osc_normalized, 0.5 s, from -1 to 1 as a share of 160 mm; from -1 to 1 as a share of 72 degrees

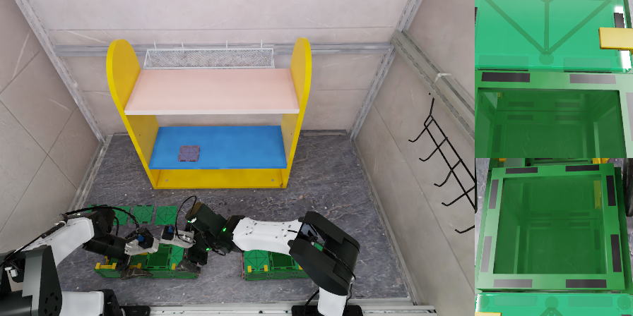R 164 121 96, -6 71 -70, 100 0 -9, 92. L 156 210 80, -4 -73 -69, -100 2 4, 93. Camera -123 -52 888, 64 0 -77, -1 -100 -1

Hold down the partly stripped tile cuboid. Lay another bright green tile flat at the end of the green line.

[0.000, 0.000, 0.000, 0.000, 0.000, 0.000, -1.00, 0.002, -0.002, 0.001, -0.002, -0.005, -0.005, -0.99]
